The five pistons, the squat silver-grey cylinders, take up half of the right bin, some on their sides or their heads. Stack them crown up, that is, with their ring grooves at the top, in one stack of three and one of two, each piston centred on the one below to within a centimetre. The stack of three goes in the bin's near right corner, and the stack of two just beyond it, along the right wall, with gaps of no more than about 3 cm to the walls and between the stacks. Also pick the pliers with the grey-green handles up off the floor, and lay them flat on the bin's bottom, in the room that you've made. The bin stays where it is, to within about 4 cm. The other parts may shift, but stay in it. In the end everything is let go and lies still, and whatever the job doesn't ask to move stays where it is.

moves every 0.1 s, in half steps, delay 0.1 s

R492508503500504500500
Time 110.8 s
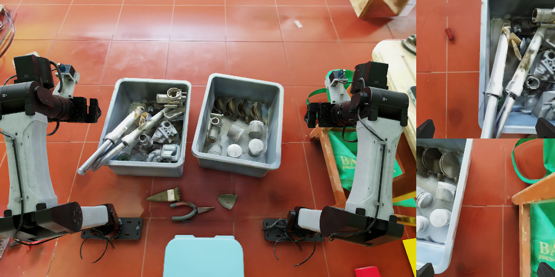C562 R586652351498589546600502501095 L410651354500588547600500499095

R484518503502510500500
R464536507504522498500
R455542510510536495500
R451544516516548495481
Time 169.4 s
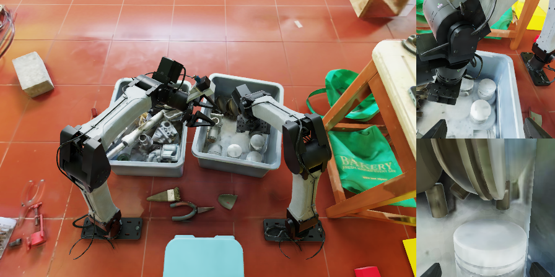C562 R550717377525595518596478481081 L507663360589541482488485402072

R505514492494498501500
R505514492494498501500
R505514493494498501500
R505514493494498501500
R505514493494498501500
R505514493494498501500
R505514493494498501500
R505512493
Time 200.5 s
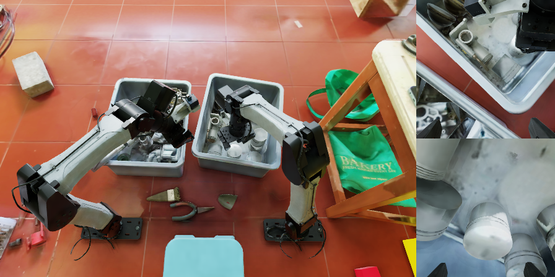C562 R527704353501599489591504541071 L484673354548582531555500417082

R505506493
R505504493
R505506493
R505506493
R505506493
R505512492497500494500
R505520490497500492500
R505534490497500492500
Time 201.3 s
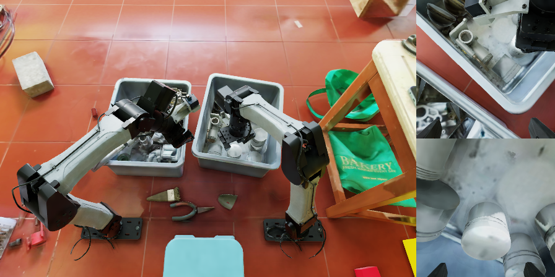C562 R527704352502599489591503542071 L484673354548582531555500417082

R505544492497500494500
R504544498
R500532502
R498526504
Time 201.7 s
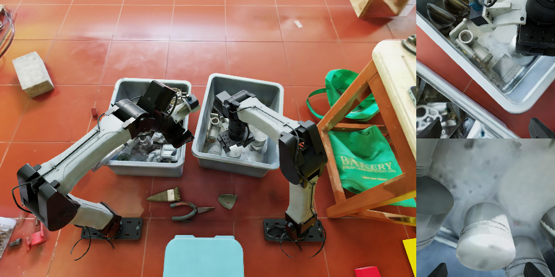C562 R528709351504599488591501542071 L484673354548582531555500417082

R500524502
R502528500
R502528500
R502528500
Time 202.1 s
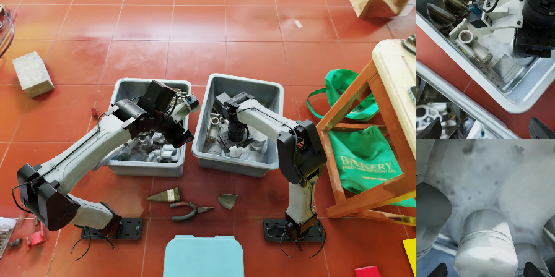C562 R527711351504599488591501542071 L484673354548582531555500417082

R502526500
R502520500
R502516500
R502512500
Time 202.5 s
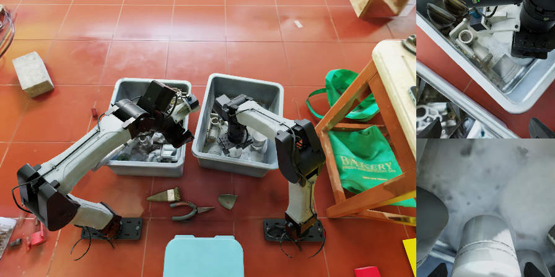C562 R527714352504599489591501542071 L484673354548582531555500417082

R504510498
R504510496
R504510496
R504510496
R504510496
R504510496
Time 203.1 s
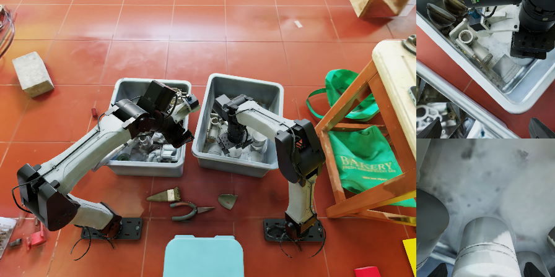C562 R527714352504599489591501542071 L484673354548582531555500417082

R504510498
R502506498
hold
hold
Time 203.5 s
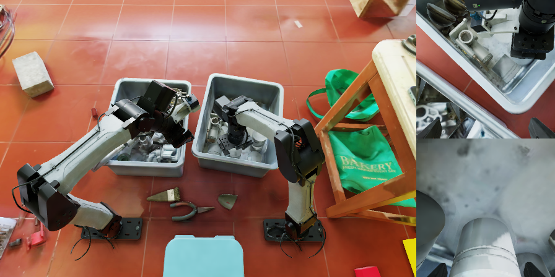C562 R528715351505599488591501542071 L484673354548582531555500417082

hold
R500500500500500500460
R500500500500500500460
R500500500500500500460
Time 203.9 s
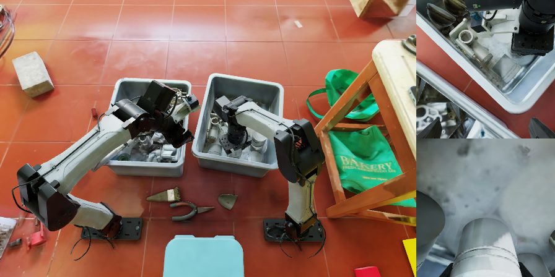C562 R527715351505599488591501542054 L484673354548582531555500417082

R500500500500500500460
R500500500500500500460
R500488500
R500474500
R504442496500510500490
R505408493500520500490
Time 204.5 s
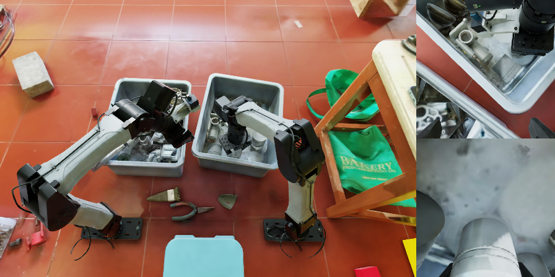C562 R528715351505599488591501541054 L484673354548582531555500417082

R517374490502532502490
R530350481502542502490
R550338470502548504490
R563338462500552504490
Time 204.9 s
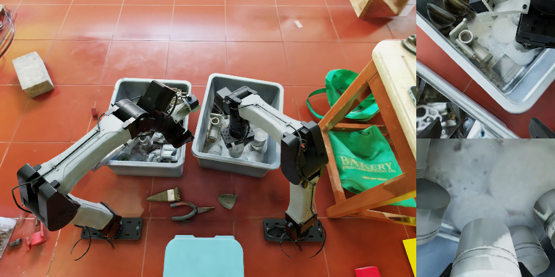C562 R530699351504599489597499526054 L484673354548582531555500417082

R575358457507550509490
R578378453513546513490
R568430456505540508490
R557476461492538501490
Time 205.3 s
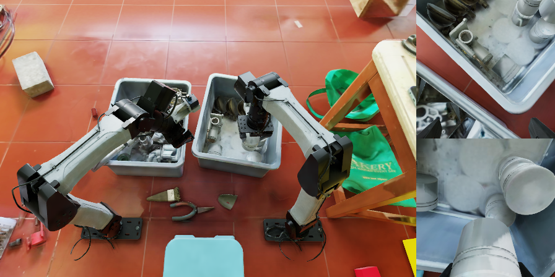C562 R542680347498600495600502502054 L484673354548582531555500417082

R530530475486528499490
R513552485486520499490
R499552494494512503490
R494542505501510506490
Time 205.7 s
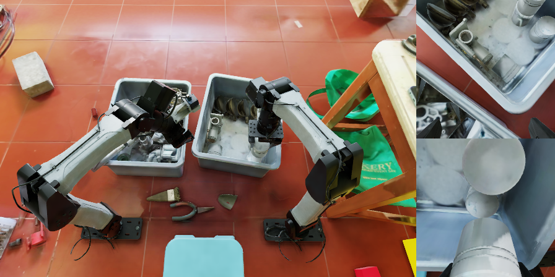C562 R546686343501599487600497491054 L484673354548582531555500417082

R493526511505508506490
R493518511505506506490
R495514510505504506490
R497516506503502506490
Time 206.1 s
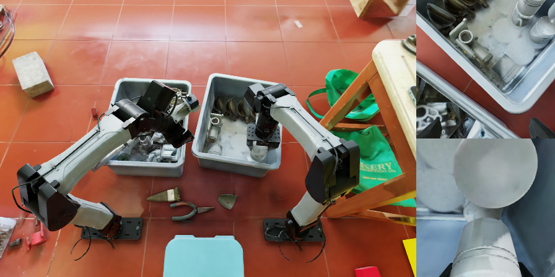C562 R546693344501599487599498489054 L484673354548582531555500417082

R496516504503502506490
R496514504503502506490
R496512504503502506490
R496510504503502506490
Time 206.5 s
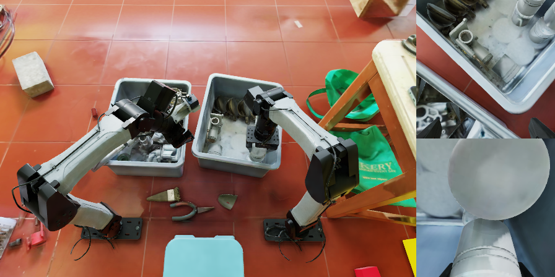C562 R546696344501599487599498489054 L484673354548582531555500417082

R496506504503502506490
R496500504503502506490
R496496504
R498494502
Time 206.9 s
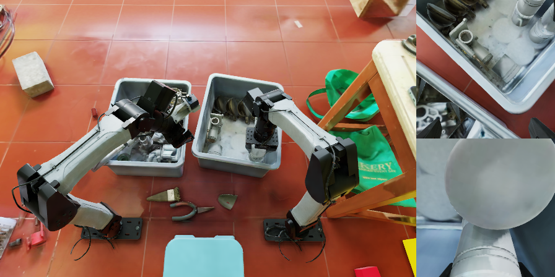C562 R546698344501599488599498489054 L484673354548582531555500417082

R498494502
R500494500
R498494500
R500494500
R500492500
R500492500
R498492500
R498492500
R498492500
R498492500
R498492500
R500492500
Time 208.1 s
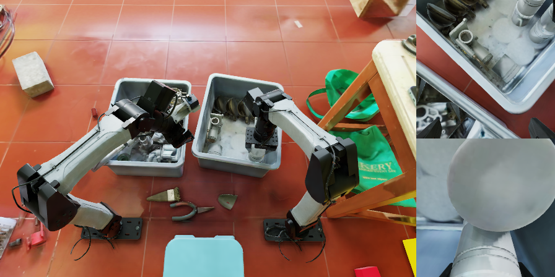C562 R546698344500599488599499488054 L484673354548582531555500417082

R500492500
R500494500
R500494500
R500494500
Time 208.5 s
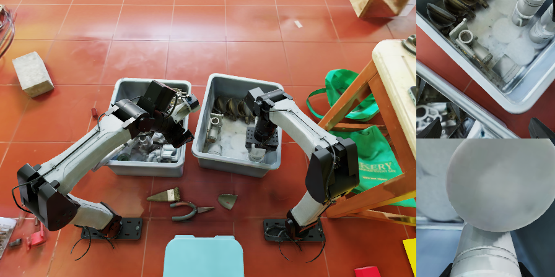C562 R546698344499599487599500487054 L484673354548582531555500417082

R500494500
R500494500
R500494500
R500494500
R500494500
R500494500
R500496502
R500500504504500502490
R500506502
R500512502
R500516502
R500518502
R498520504
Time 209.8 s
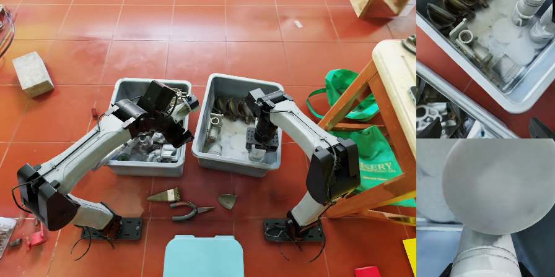C562 R546699344498599488599500487054 L484673354548582531555500417082

R498520504
R498514504
R498510504
R498508502
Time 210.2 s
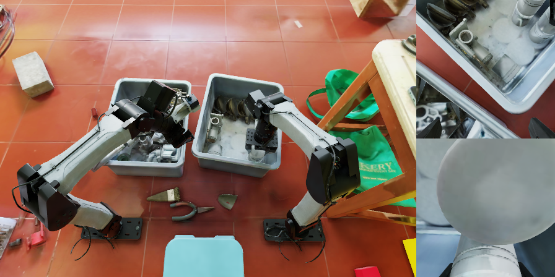C562 R546700344498599489599501487054 L484673354548582531555500417082

R500508500
R500508500
R500508500
R500506500
R500506500
R500506500
R500506500
R500506500
R500506500
R500504500
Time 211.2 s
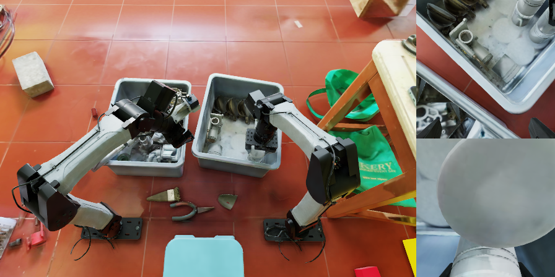C562 R546701344498599489599501487054 L484673354548582531555500417082

hold
hold
hold
R500502500500500500522
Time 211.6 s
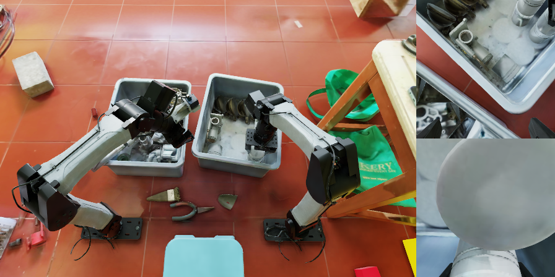C562 R546701345498599489599501487054 L484673354548582531555500417082

R500502500500500500522
R500500500500500500520
hold
hold
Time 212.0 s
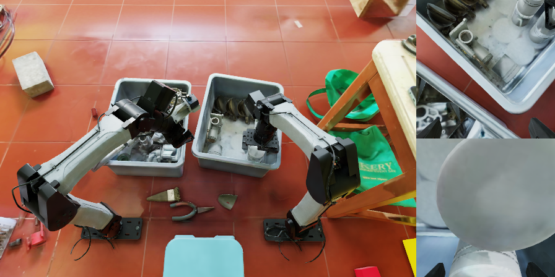C562 R546701345498599489599501487075 L484673354548582531555500417082

hold
R500492500 L502496498510498497500
R500482500 L506492495521498492500
R500454500 L506488495535496485500
R500428500 L510472495546496478500
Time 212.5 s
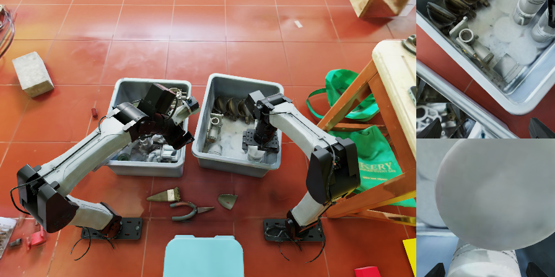C562 R546701344498599489599501487075 L483676353548581533555502417082

R478418502510502505500 L514456503556494471500
R458424498519504510500 L517450511559492469500
R436454502525508516495 L519448514557492469500
R417478513530510521495 L518446519555490469500
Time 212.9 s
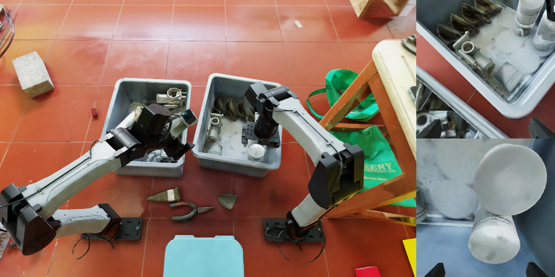C562 R541689345494600498599506488074 L485676349556566551555516418082

R430494524526512520500 L514446521546492472500
R429508538526514524500 L512446517546492472500
R424510553529514528500 L511446513548492472500
R432506550528512526500 L511450507544494476500
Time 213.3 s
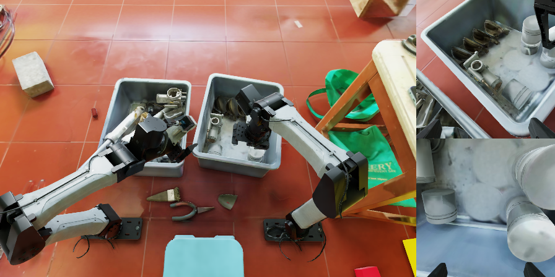C562 R532689347485599508598516486071 L486674349560552561559524423082

R434512548529510528500 L509448507544494476500
R442516543529508528500 L507444509544494476500
R447520539527508528500 L505448508542494476500
R451512536524506524500 L505448506536494479500
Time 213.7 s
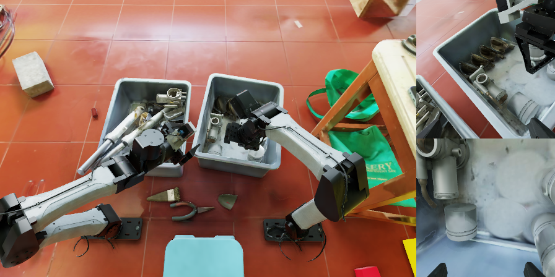C562 R525695351475595519595528485071 L488674349563535569561533428082

R455506534520504522500 L503446506532494481500
R460502530518504519500 L502448504530496481500
R468502525516504517500 L500456502527496484500
R472504519513502513500 L498464500525496486500
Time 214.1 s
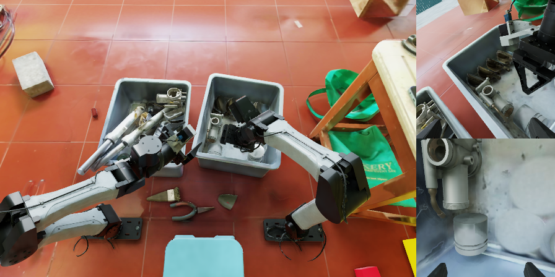C562 R522698353470592524593534485071 L489671349564525573564536432082

R473502516513502513500 L498466500523496486500
R473502516511502513500 L498468500523496486500
R473502516511502513500 L498470500521496488500
R475498516511502511500 L500474500517496490500
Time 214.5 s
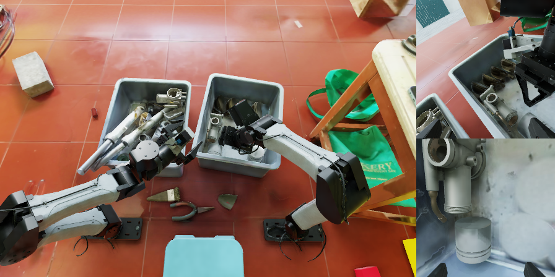C562 R520701353467591527592537486071 L489669349564516575566539435082

R479494514509502509500 L498478500513496493500
R481490514509502507500 L498482502509498493500
R485488511507502507500 L496486502508498495500
R485490509507502505500 L496490500506498495500
